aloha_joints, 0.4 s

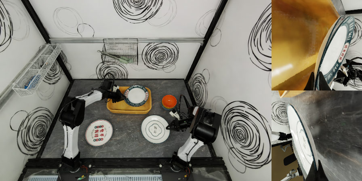R joints -30 104 54 -76 -46 -48, 213 -285 74, -1 82 -57, 6 -57 -82, 3. L joints -20 124 89 -17 42 -48, 457 25 91, 21 -78 -59, 13 -57 81, 7. Camera -133 -57 883, 65 -1 -76, -1 -100 1
[-0.356, 2.164, 1.546, -0.291, 0.732, -0.835, 0.07, -0.526, 1.808, 0.947, -1.330, -0.797, -0.829, 0.03]

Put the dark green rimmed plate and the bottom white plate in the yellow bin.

[-0.363, 2.227, 1.503, -0.238, 0.733, -0.835, 0.00, -0.581, 1.924, 0.955, -1.311, -0.703, -0.903, 0.00]
